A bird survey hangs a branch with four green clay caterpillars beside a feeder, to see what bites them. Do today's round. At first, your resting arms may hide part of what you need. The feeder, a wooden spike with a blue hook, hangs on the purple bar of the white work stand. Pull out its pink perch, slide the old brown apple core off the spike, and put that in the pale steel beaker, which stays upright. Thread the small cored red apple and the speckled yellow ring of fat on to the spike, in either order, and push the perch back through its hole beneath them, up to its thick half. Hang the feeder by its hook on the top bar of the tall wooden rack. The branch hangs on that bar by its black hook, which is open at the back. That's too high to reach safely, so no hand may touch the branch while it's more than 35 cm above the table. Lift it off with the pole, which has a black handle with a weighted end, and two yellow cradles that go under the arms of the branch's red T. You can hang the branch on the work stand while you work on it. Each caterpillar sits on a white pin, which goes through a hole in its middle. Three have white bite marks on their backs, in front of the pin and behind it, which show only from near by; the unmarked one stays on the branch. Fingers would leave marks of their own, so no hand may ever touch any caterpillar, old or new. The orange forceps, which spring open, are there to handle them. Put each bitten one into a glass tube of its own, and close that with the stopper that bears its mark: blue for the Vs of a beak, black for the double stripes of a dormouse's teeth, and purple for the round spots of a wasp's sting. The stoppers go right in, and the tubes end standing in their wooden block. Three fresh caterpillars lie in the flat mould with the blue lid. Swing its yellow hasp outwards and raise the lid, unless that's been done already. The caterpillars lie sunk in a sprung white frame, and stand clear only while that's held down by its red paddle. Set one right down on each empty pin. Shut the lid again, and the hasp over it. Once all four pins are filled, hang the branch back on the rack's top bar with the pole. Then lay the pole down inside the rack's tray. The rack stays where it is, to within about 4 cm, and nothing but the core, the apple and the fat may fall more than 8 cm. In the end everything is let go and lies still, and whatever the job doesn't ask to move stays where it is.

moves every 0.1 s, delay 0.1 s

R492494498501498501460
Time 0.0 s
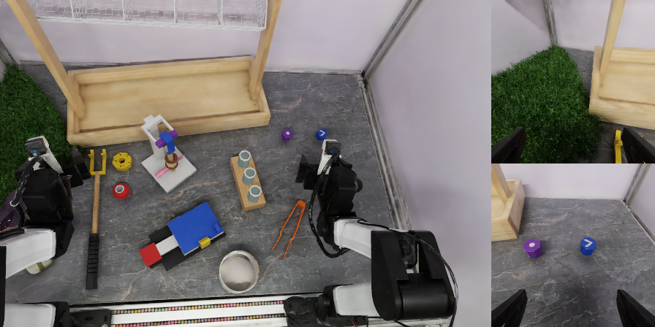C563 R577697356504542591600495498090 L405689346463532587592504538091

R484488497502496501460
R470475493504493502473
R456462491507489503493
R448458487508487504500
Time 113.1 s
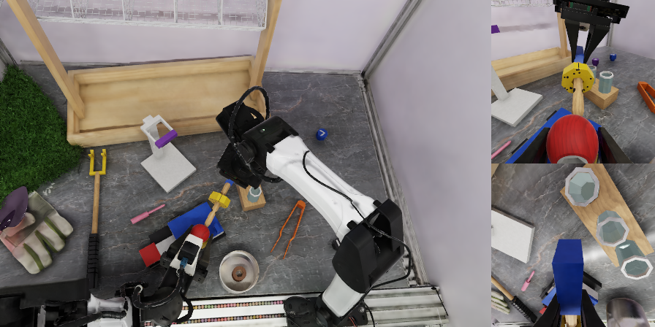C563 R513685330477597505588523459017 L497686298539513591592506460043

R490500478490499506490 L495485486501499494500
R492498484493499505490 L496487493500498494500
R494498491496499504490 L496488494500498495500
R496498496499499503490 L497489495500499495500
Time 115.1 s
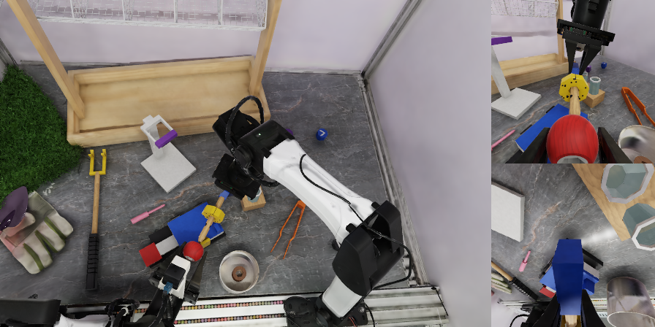C563 R510685322472596494588523458017 L494680289541508591591499459043

R501500502
hold
hold
hold
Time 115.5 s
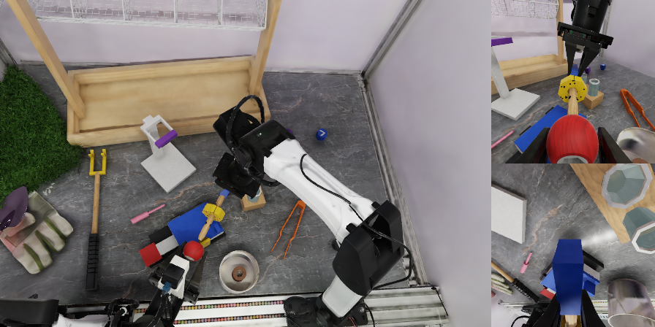C563 R511685323472596495588524458017 L495679288542508591591498458043

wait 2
L501500501500500499500
L501500502501500498500
L501504502501500500500
L500511502502500503500
L499510502501500503500
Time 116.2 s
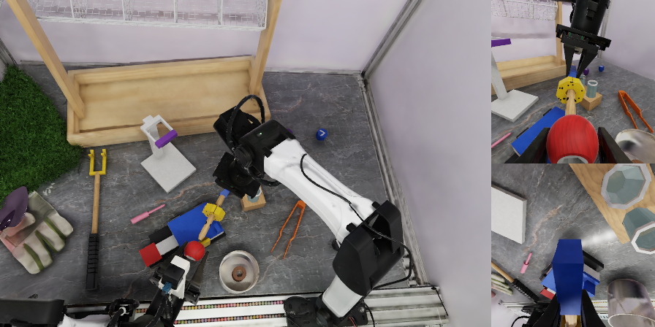C563 R511685323472596495588524458017 L495679289542507590591498458043

L499507502
L501502503
L502502505
L503503506
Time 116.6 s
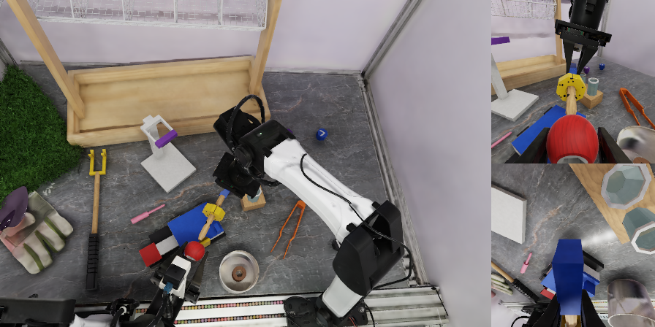C563 R511685323472596495588524458017 L495680289542507590591499458043

L504503506
L505504506
L506503506
L506502506
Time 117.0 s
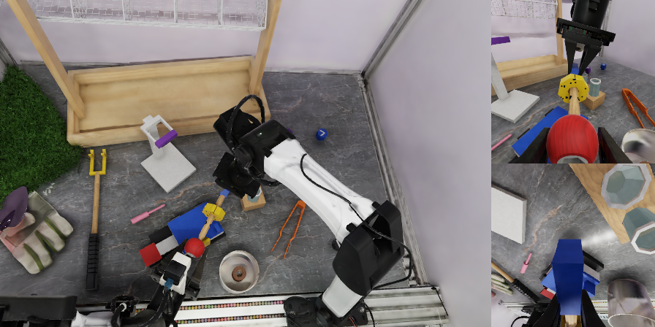C563 R511685323472596495588524458017 L495681291542507591591500458043

L507501506
L507501506
L507502506
L509503508500501501500
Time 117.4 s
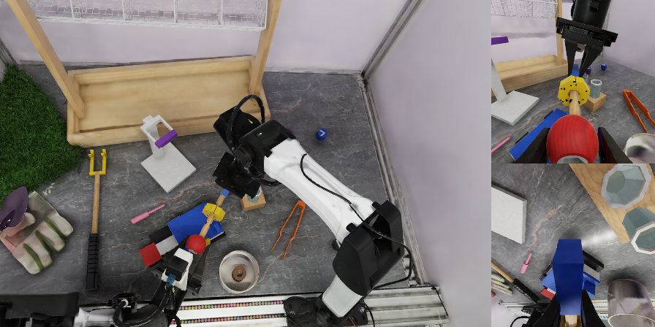C563 R511685323472596495588524458017 L496681293542507590591499458043

L511503510500502501500
L512503512
L511503512
L513503514
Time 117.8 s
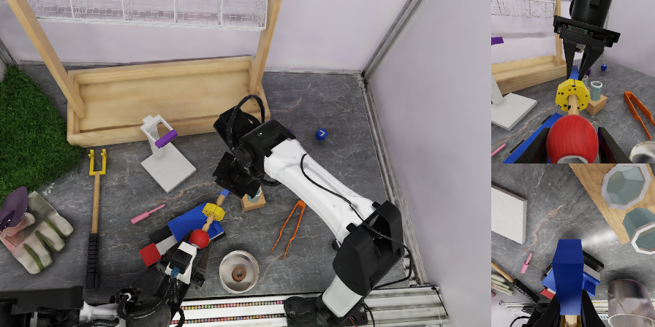C563 R511685323472596495588524458017 L498681296543507590590500457043

L515503516500502500500
L516503518
L515503519
L512503512
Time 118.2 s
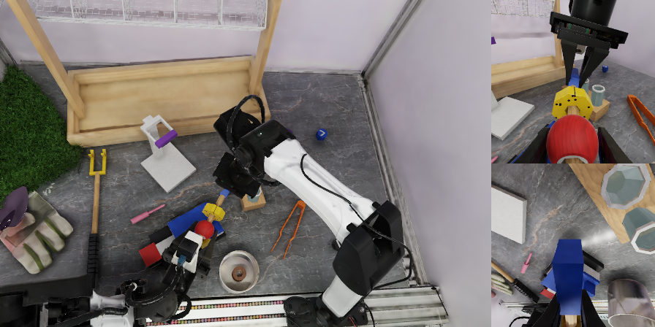C563 R511685323472596495588524458017 L500682301543507590590500457043

L511503511
L511503510
L510503512500500501500
L509503510
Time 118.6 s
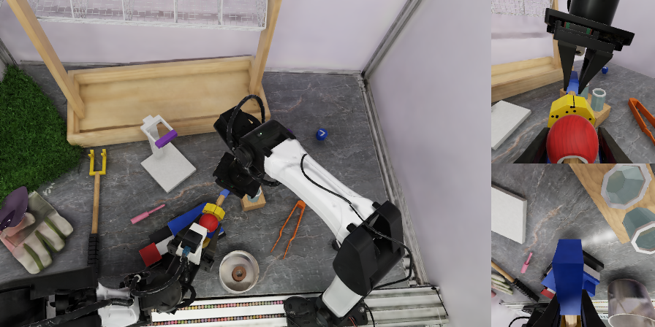C563 R511685323472596495588524458017 L502682306543507590590499457043

L507503509
L507503509
L507503510500499500500
L507503511
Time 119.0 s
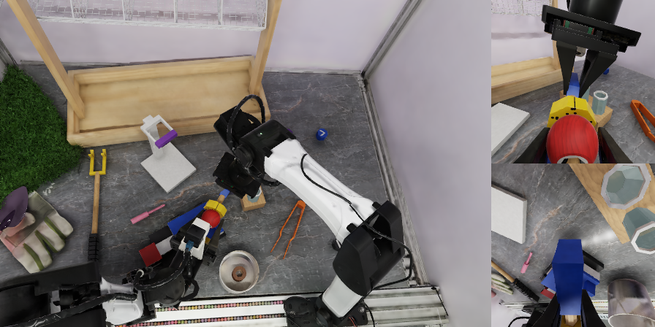C563 R511684323472596495588524458017 L503682308543507590590500457043

L506503510
L504503507
L503502504
L503502502
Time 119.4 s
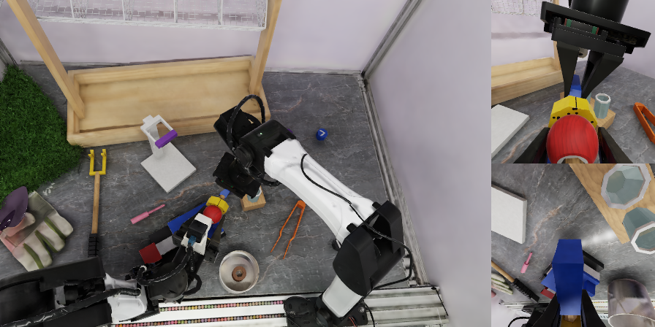C563 R511684323472596495588524458017 L504682310543507590590499457043

L503502502
L503502502
L501502502
hold
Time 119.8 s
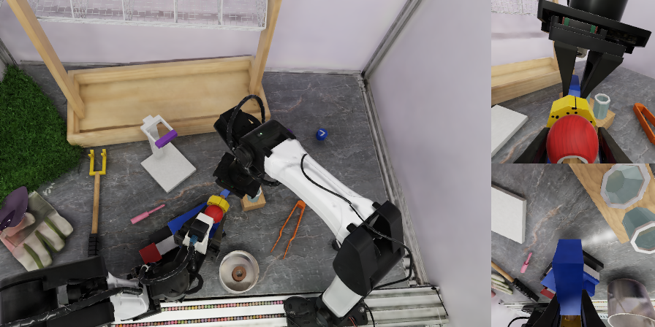C563 R511685323472596495588524458017 L505682310543507590590499457043

hold
hold
hold
L500500500500500500515
L500500500500500500515
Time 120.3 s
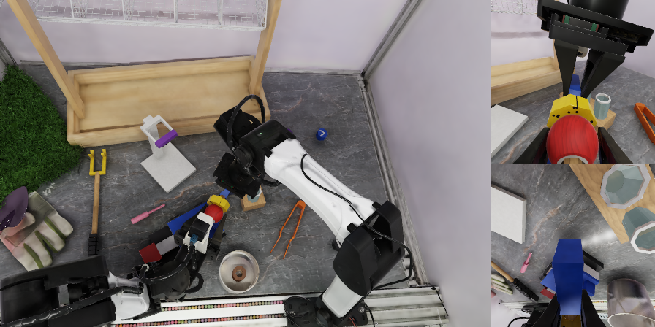C563 R511685323472596495588524458017 L505683311542507590591500458045

L500500500500500500510
hold
hold
hold
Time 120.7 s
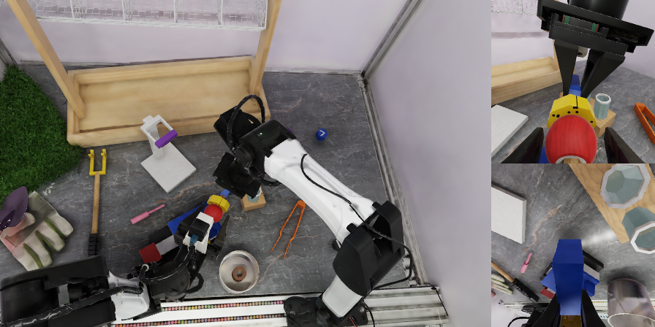C563 R511685323472596495588524458018 L505683311542507590591500458057

L496500491
L492499482
L484498470
L479496462
L481491474501497497500
L478490476501495497500
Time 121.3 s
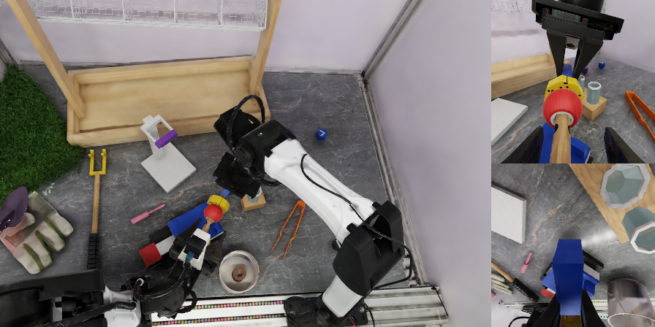C563 R511685323472596495588524458018 L503684301546508588589502454057

L476492473500495497500
L478493478500495498500
L471492482498498500500
L462493487495499503500
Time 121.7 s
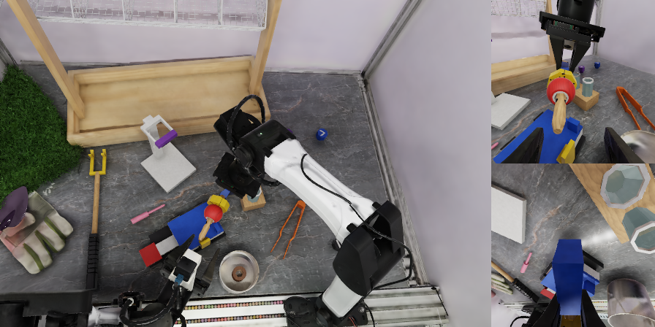C563 R511685323472596495588524458017 L499682292546507588588501453057

L465497490495499504500
L465503492493502508500
L461516497491505516500
L458518498491507518500
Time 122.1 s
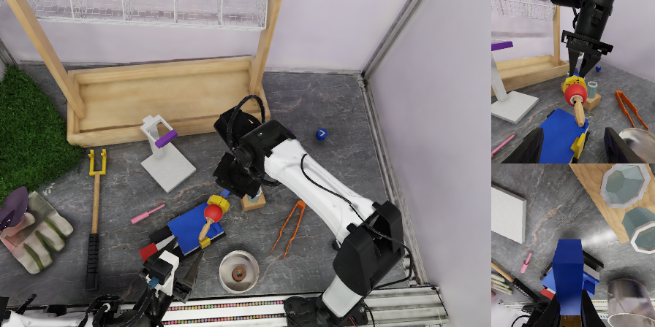C563 R511685323472596495588524458017 L490675289548509587588495453057

L456523500489510521500
L455537501488513529500
L465542499489512529500
L467541500487515529500
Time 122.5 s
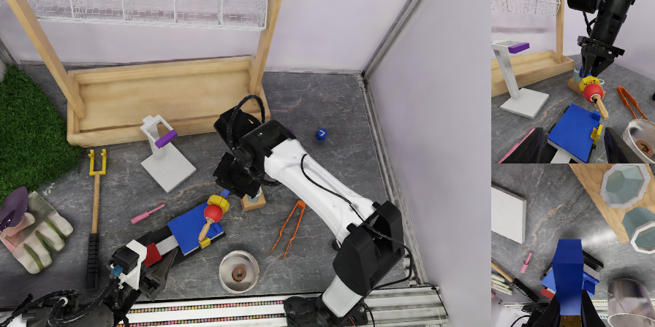C563 R511685323472596495588524458017 L475672291553518583585495448057

L469539502484517528500
L467535508483519525479
L475534505481524523479
L488536502480530521488
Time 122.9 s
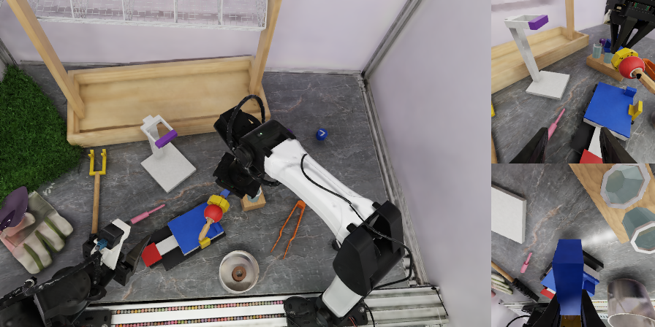C563 R511685323472596495588524458017 L461678299547538579585505447042

L500533502480534516500
L512520494486531508500
L515512501491528504500
L513508510495524504500
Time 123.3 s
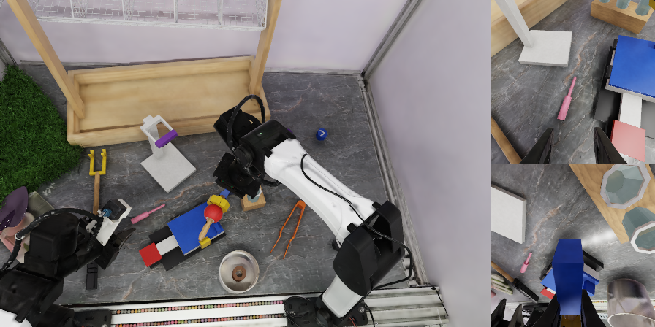C563 R511685323472596495588524458017 L455691304550566557574503432036

L507505520496518505500
L504510521497515505500
L505508517500513503500
L505504516502510502500
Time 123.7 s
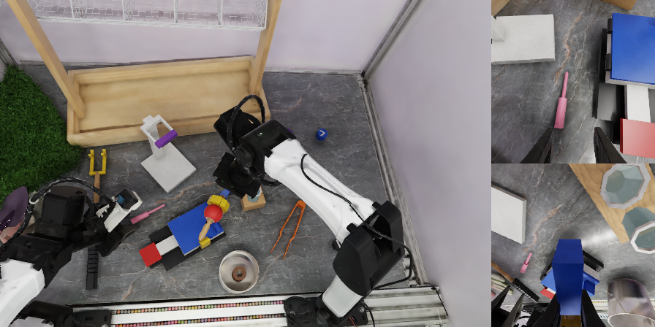C563 R511685323472596495588524458017 L456698310553575539561498421036

L504504514501508501500
L504501510502506501500
L503501507502504500500
L503501503502503499500
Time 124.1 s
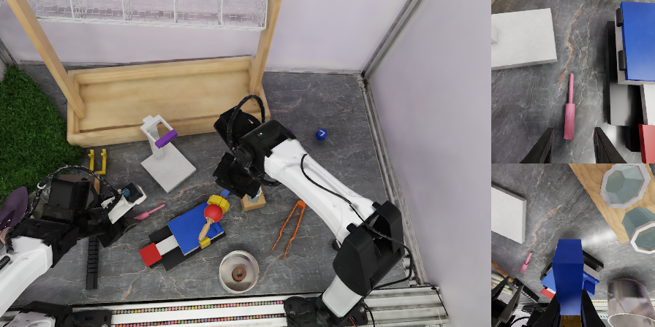C563 R511685323472596495588524458017 L456701313553577536557499418036

L503503502501503499500
L503505501
L503506500
L502506498
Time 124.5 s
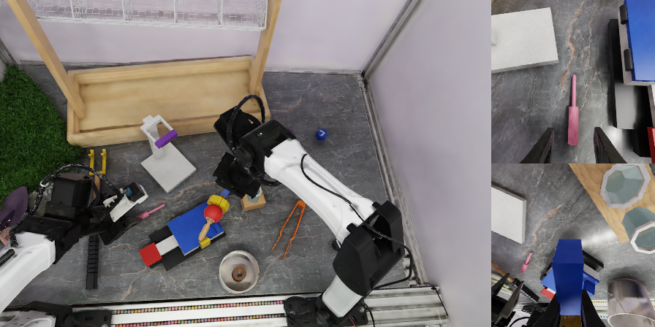C563 R511685323472596495588524458017 L457703314553577536556500417036

L502504496
L502504494
L502503494
L502503493
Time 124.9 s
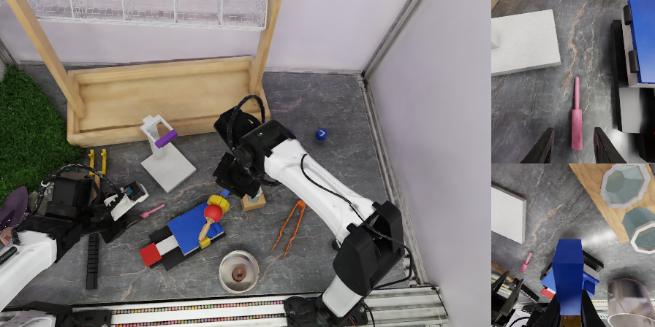C563 R511685323472596495588524458017 L457703316553576537555502417036

L501504492
L501503492
L501503493
L501501496
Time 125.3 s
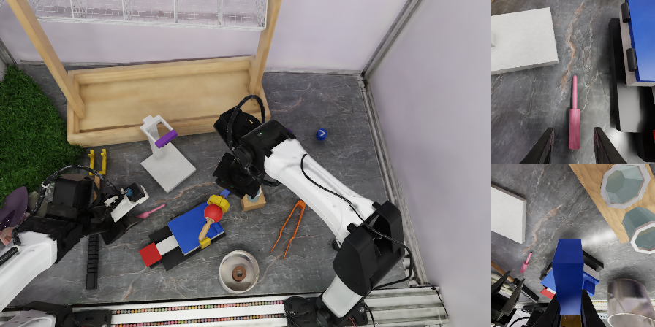C563 R511685323472596495588524458017 L457704315554576536555500416036

L500500497
hold
hold
hold
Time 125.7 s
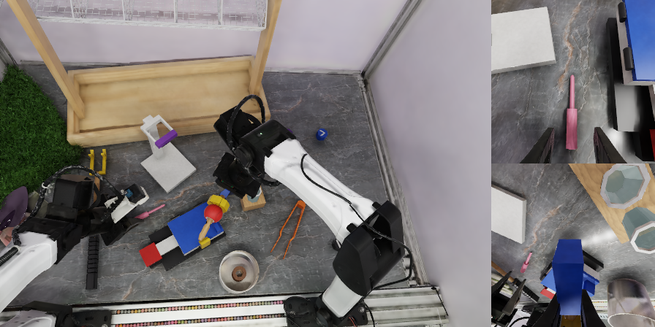C563 R511685323472596495588524458017 L457704314555576535554500416036

hold
hold
hold
hold
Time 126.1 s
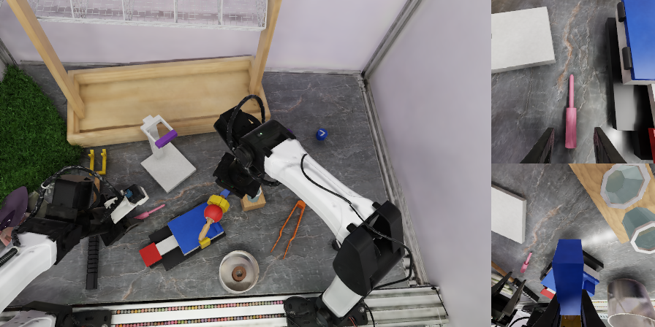C563 R511685323472596495588524458017 L457704314555576535554499416036

L499502501
L497504501
L497503501
L499502501
L501506505502501499500
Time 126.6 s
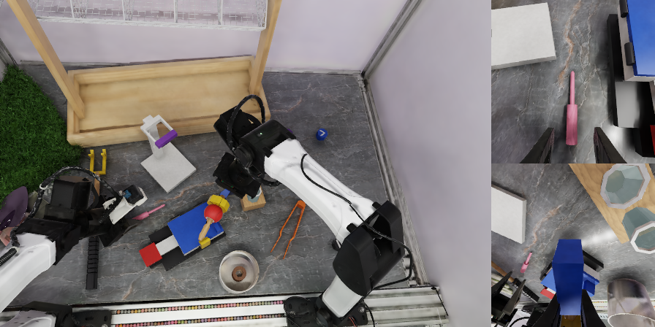C563 R511685323472596495588524458017 L456704313554576535555499416036

L502511507503501499500
L502511507503500499500
L502510507503500499500
L502507508504500499500
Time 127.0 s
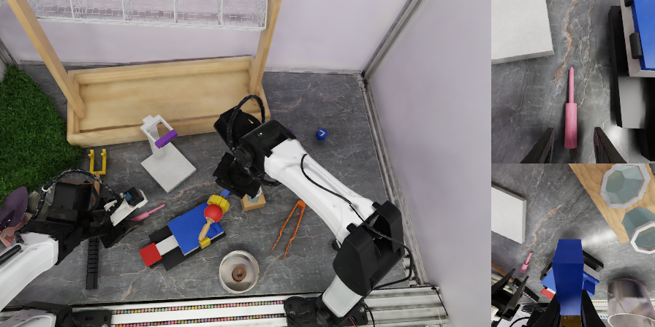C563 R511685323472596495588524458017 L456708313555576535554499416036

L502508507
L501508504501500500500
L501507503
L501507502500500500500
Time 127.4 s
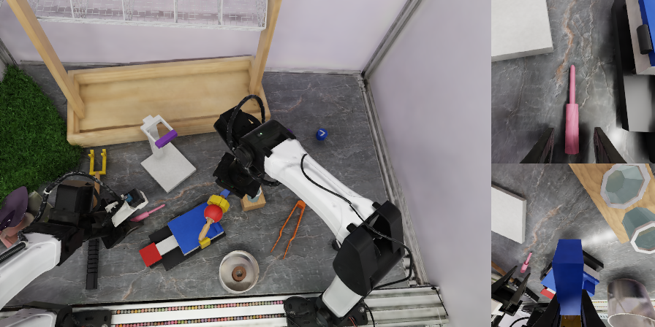C563 R511685323472596495588524458017 L456710314555576535555500416036

L501509501
L501507502
L501504503
L501501504
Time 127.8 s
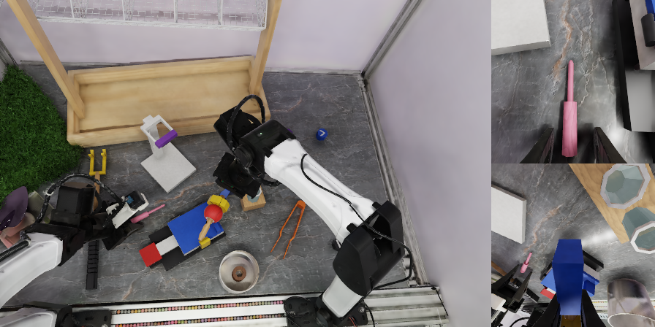C563 R511685323472596495588524458017 L456712313555576534555499416036

L501501504
L501501503
L501501503
L501501502500500500464
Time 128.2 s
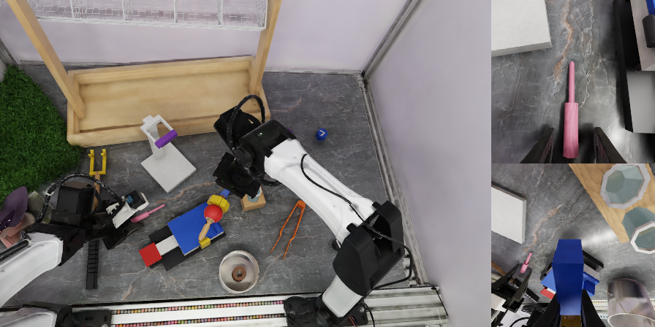C563 R511685323472596495588524458017 L456712313555576535555499416036

L501501502500500500464
L501500501500500500486
L500500501500500500489
L500500500500500500489
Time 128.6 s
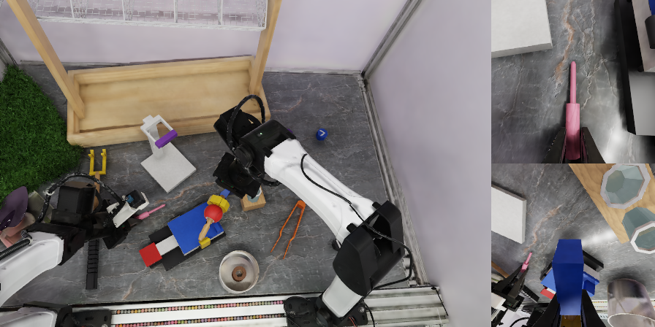C563 R511685323472596495588524458017 L456712314555576535554499416012

L500500501500500500489
hold
hold
hold
hold
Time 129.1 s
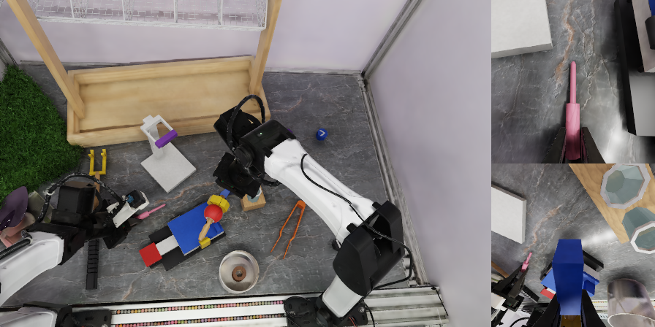C563 R511685323472596495588524458017 L456713314555575535554499416012

L501491499
L502481499500501501490
L503468499500503501490
L504457501500505501490
L508454498499512503490
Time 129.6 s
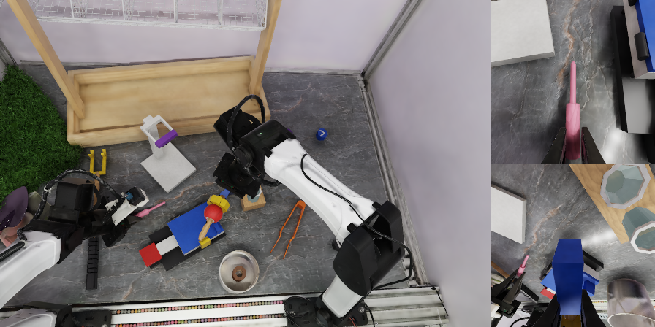C563 R511685323472596495588524458017 L457707315555575536554500416012

L511456492497518504490
L515461486496524504490
L515466483495526504490
L516473481494528505490
